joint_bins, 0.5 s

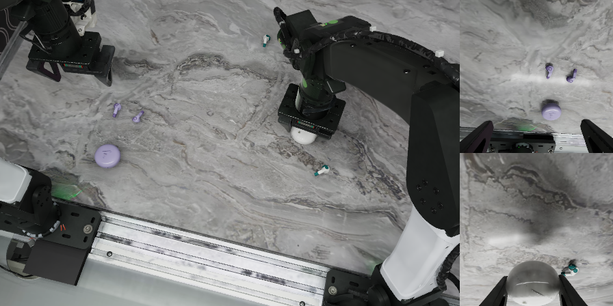R joints 36 106 74 -59 0 44, 266 -119 58, -2 -2 -100, -16 -99 2, 49. L joints -4 83 66 -72 1 -9, 240 289 130, -1 0 -100, 12 -99 -1, 89. Camera -97 -71 723, 39 10 -91, 24 -97 -1

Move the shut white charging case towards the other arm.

132 76 70 132 128 113 120 128 128 128 128 128 128 255
